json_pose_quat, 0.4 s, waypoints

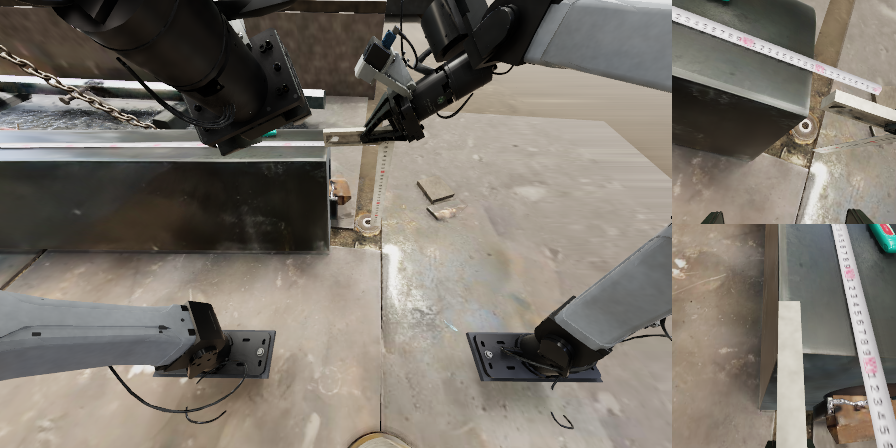R 321 15 361, 3 80 -60, 100 -2 1, 11. L 215 146 439, 67 -11 -73, 20 -93 32, 57. Camera -53 66 584, 60 1 -80, 1 -100 -1
{"right": {"position": [0.321, 0.015, 0.361], "rotation": [0.310, -0.637, -0.626, -0.325], "gripper": 0.011}, "left": {"position": [0.215, 0.146, 0.439], "rotation": [0.116, 0.919, 0.154, 0.345], "gripper": 0.057}}

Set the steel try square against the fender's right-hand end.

{"right": {"position": [0.354, 0.066, 0.353], "rotation": [0.378, -0.657, -0.593, -0.271], "gripper": 0.000}, "left": {"rotation": [0.115, 0.918, 0.153, 0.348], "gripper": 0.058}}
